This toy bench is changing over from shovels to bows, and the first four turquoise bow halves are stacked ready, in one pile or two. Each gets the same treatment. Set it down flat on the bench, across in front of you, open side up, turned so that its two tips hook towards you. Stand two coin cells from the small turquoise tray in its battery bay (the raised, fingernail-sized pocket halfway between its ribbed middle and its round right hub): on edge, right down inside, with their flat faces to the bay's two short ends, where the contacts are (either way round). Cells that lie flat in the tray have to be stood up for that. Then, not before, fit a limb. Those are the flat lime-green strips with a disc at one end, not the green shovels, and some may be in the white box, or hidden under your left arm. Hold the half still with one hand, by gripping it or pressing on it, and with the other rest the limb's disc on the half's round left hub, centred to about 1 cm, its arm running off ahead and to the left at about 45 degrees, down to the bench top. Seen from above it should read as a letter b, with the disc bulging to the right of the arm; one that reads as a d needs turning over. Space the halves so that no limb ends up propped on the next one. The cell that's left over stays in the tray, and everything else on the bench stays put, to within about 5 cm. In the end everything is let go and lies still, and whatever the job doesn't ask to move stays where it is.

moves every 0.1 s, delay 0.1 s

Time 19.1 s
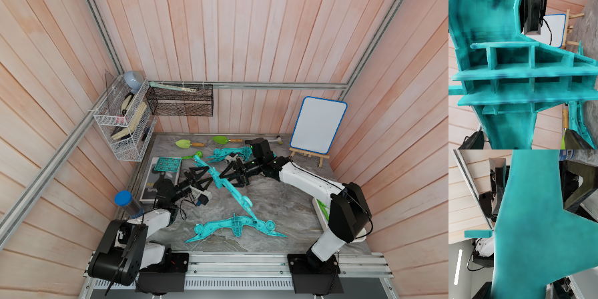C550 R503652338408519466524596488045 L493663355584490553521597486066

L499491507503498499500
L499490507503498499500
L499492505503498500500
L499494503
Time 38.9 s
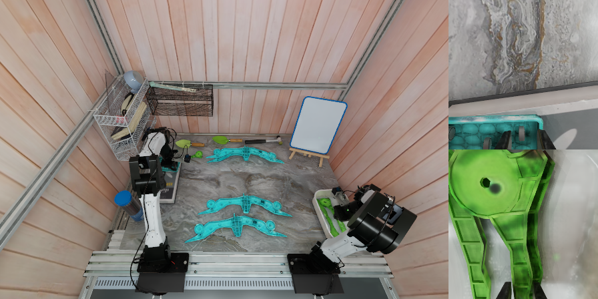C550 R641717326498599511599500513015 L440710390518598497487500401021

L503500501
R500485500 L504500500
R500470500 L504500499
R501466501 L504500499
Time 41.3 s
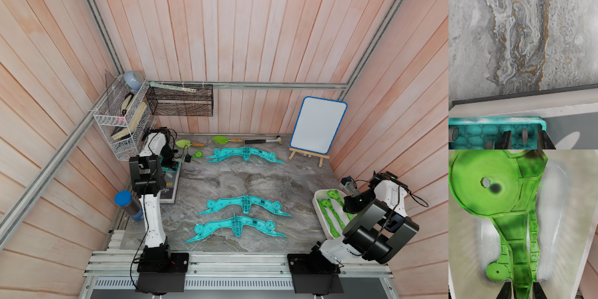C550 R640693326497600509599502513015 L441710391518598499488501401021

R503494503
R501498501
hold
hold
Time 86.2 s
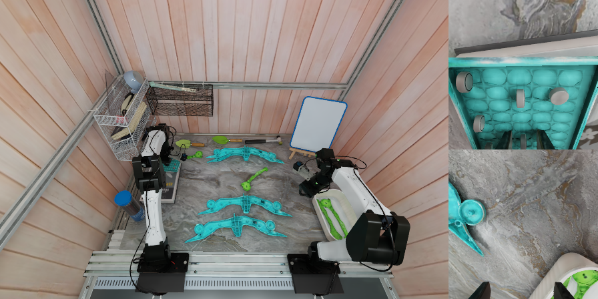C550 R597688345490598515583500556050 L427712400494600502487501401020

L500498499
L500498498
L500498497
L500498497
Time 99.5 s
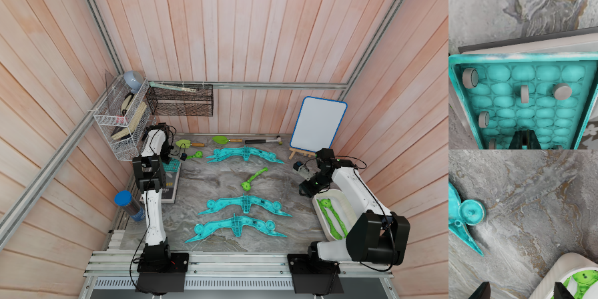C550 R597688345490598515583500556050 L427711400494600502486501401004

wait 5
L500495500
L500490500
L502473500502500500500
L504460498503500501500
L505468496
L504479494
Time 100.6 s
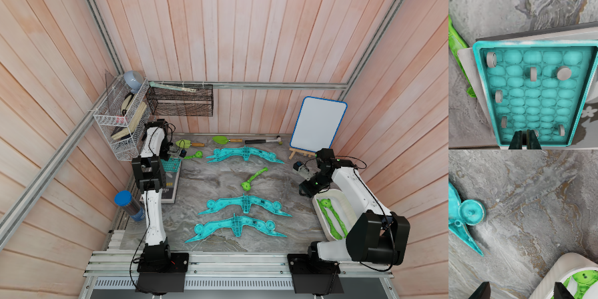C550 R597688345490598515583500556050 L427704402493600506486505401004

L503491493
L502499494
L503500496
L503500497
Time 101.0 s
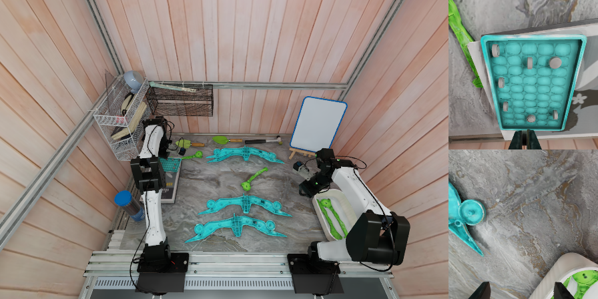C550 R597688345490598515583500556050 L427700401493600506486505401004

L501500498
hold
hold
hold
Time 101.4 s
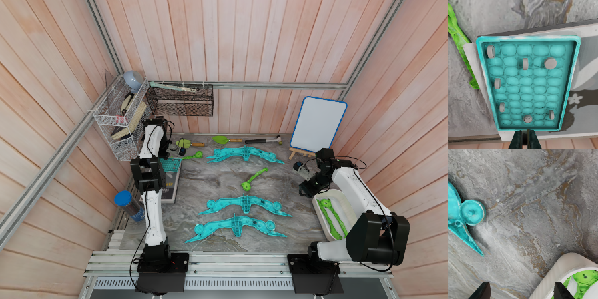C550 R597688345490598515583500556050 L427700400493600505486504401004

hold
L513498492501496498500
L525496484502492497500
L535493477503489495500
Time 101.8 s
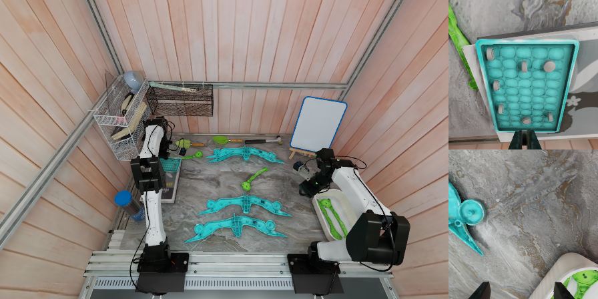C550 R597688345490598515583500556050 L430700396494600502489502401004

L527490490506491496500
L527491493507489495500
L529496490506487495500
L535499481504485493500
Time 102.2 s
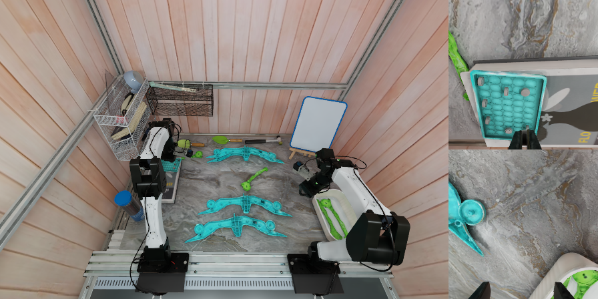C550 R597688345490598515583500556050 L439697390496600505498505400004

L527497489505488494500
L529495491506488494500
L530497489506486494500
L536499481505485493500
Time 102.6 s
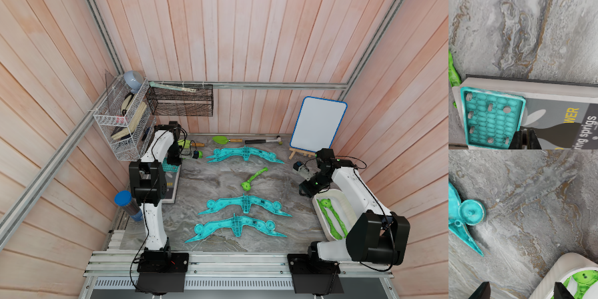C550 R597688345490598515583500556050 L447695385499600508508508401004

L540498480505484493500
L542498482506484492500
L540499482506483492500
L539502481506482492500
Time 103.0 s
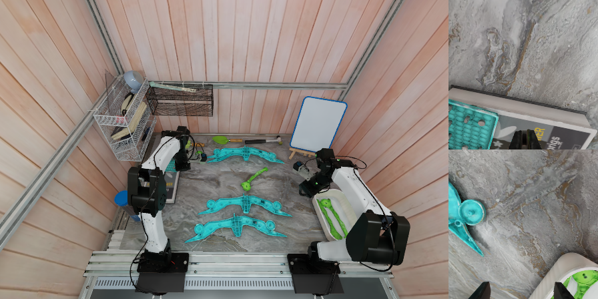C550 R597688345490598515583500556050 L461693375502599512522511403004

L540503482506482492500
L540504482506482491500
L528503492505486493500
L527504491505485493500
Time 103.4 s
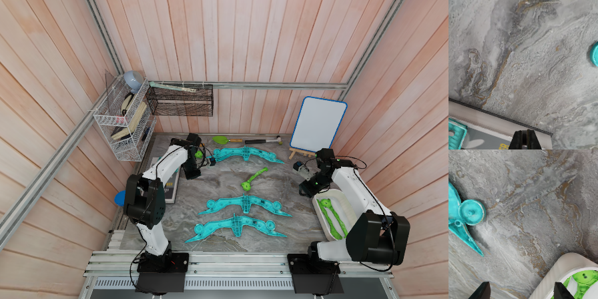C550 R597688345490598515583500556050 L472693366505599515535512407004

L530504490505484493500
L535506482505483493500
L527503489504488494500
L526503491505486494500
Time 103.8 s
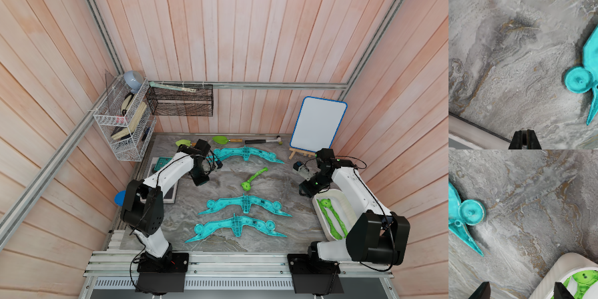C550 R597688345490598515583500556050 L483694359509598518545512412004

L527504491505484494500
L532506485505483494500
L526504490505487496500
L525503492506485495500
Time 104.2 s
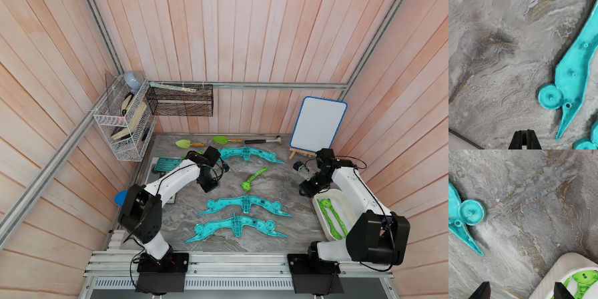C550 R597688345490598515583500556050 L492695353511597521555511417004

L527503491506484495500
L532504486506482495500
L525503491505487495500
L523504492506485495500
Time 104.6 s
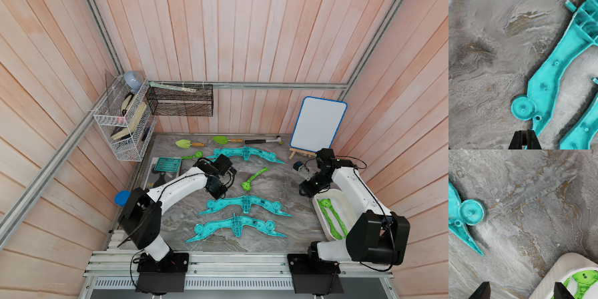C550 R597688345490598515583500556050 L500695347512596524563511423004

L524506492506483495500
L532506487507482495500
L538508483507482494500
L536510485506480494500
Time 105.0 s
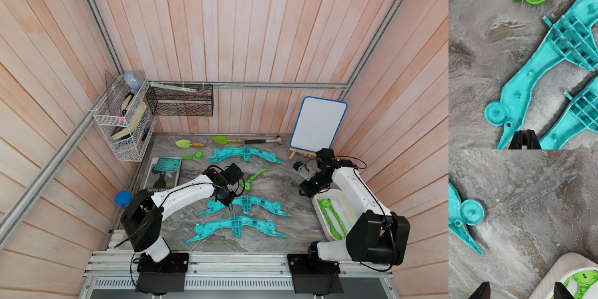C550 R597688345490598515583500556050 L511695339514594530573510433004

L534514487506479494500
L522515496504483496500
L524514497505484496500
L528514495506483495500
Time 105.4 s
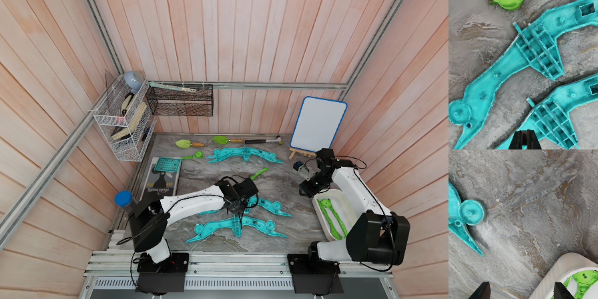C550 R597688345490598515583500556050 L520697332514593533582508443004

L535515491507482495500
L529512494506487496500
L529511496506485495500
L529510497507484495500
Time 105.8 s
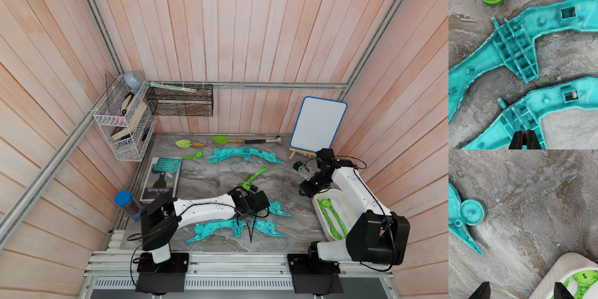C550 R597688345490598515583500556050 L528700325513592537588506452004

L531512495507484495500
L528513493506487496500
L519517498505488497500
L513518504505490498500
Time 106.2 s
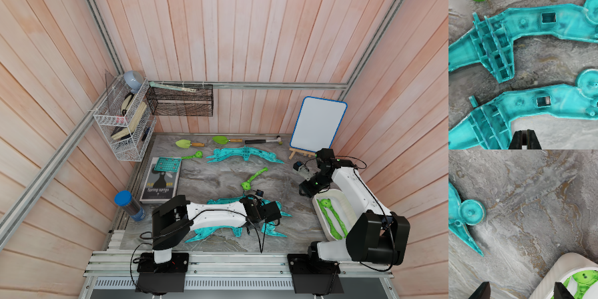C550 R597688345490598515583500556050 L536702321513591540592504461004

L509520506505492499500
L509519506505494499500
L509516505505496499500
L508516505505496499500
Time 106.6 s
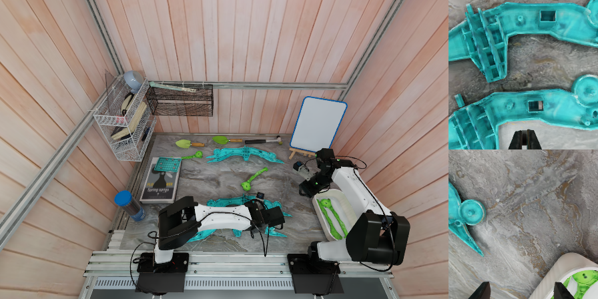C550 R597688345490598515583500556050 L538706320511590542595503468004

L506516505504497500500
L505517505504497500500
L505518504504497501500
L503516505504498501500
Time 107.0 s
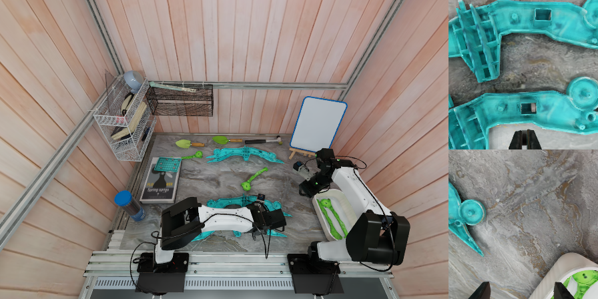C550 R597688345490598515583500556050 L540708319513590543595501470004

L501514505504498502500
L500512506504499502500
L500511506504499502500
L499511506504499502500
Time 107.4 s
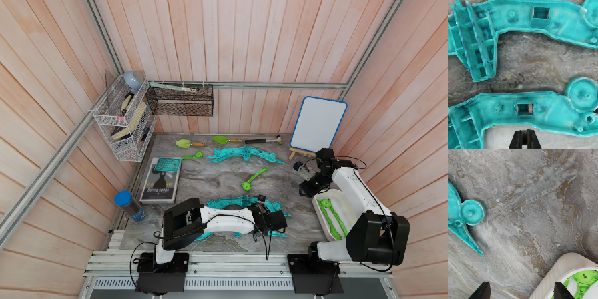C550 R597688345490598515583500556050 L541709319513589543596501471004

L499511506504499502500
L498510505503499502500
L498508503
L498504502
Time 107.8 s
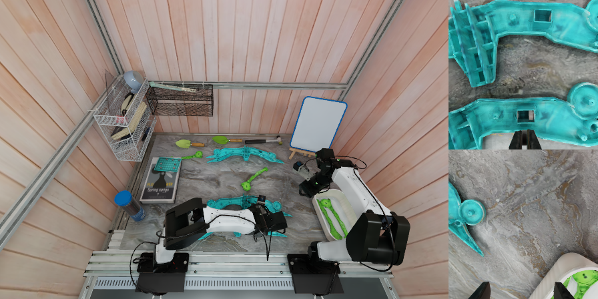C550 R597688345490598515583500556050 L541711321511588546596503471004

hold
hold
hold
hold
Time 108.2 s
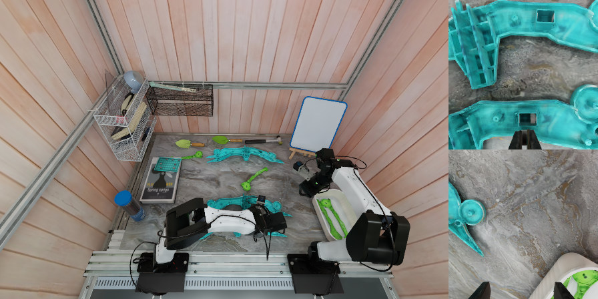C550 R597688345490598515583500556050 L541711321511588546596503472004

L500504501
L501507503
L501507503
L502507504
L502507504
L502506504
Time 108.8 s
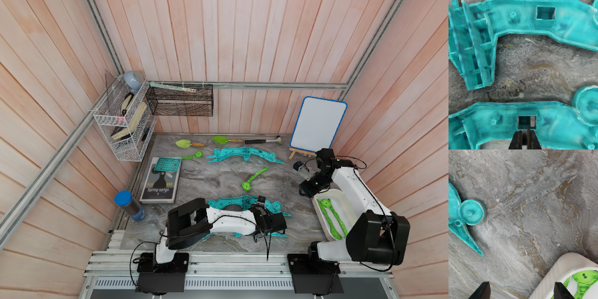C550 R597688345490598515583500556050 L542713321511588546596503472004

L501507504
L500507503
L500507503
L500506503
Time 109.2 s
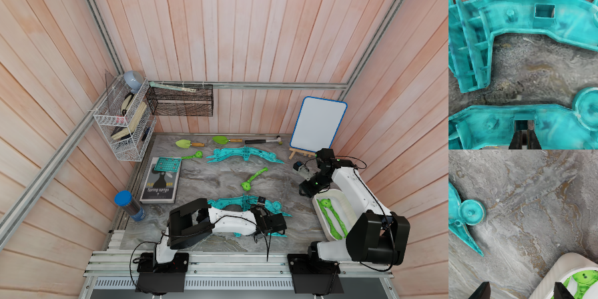C550 R597688345490598515583500556050 L542715321511588546596503472004

L500504503
L500502503
L499502503
L499501503
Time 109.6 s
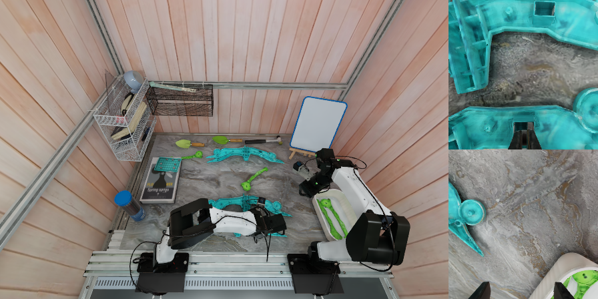C550 R597688345490598515583500556050 L542716321511588546596503472004

L499501502
hold
hold
hold
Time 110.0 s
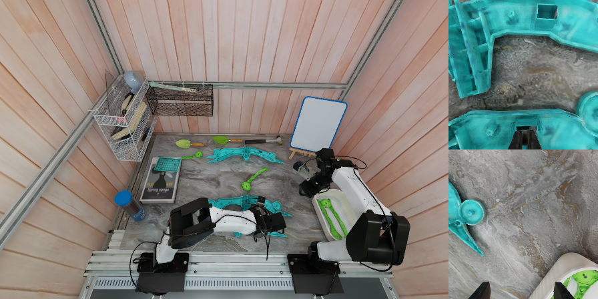C550 R597688345490598515583500556050 L542716322511588547596503471004

L500501499499501500517
L501501499499501500517
L500501499499500500511
hold
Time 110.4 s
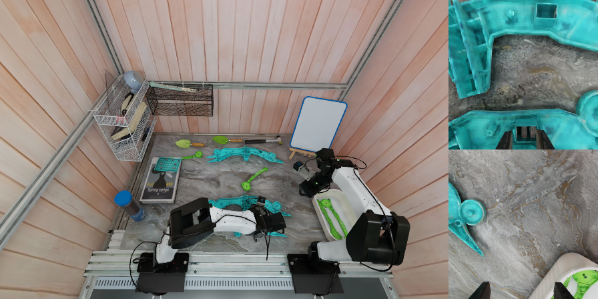C550 R597688345490598515583500556050 L542716322511588546596504471020

hold
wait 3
L500486500
L500472500
L501471515499504500509
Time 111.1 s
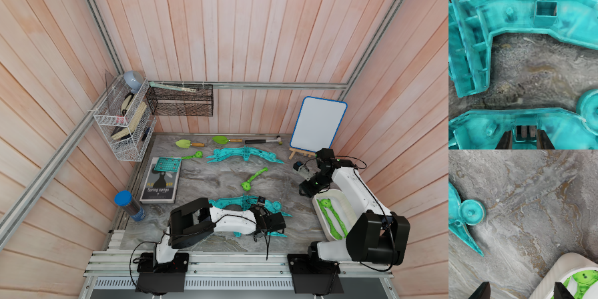C550 R597688345490598515583500556050 L542716322510588546595504471020

L502474530498507500509
L501479542497510500505
L503481533498510499500
L506484529498513500500
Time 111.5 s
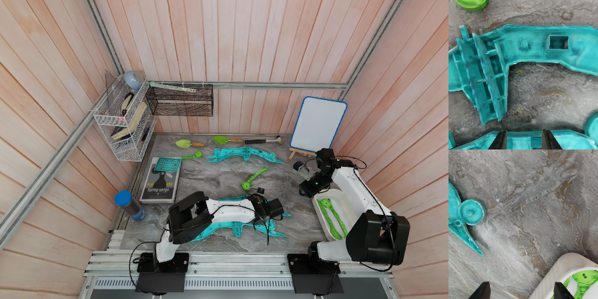C550 R597688345490598515583500556050 L540712334509590542595505469029

L507488530497515501500
L509489537496516501500
L506493530497513501500
L503496529496514502500
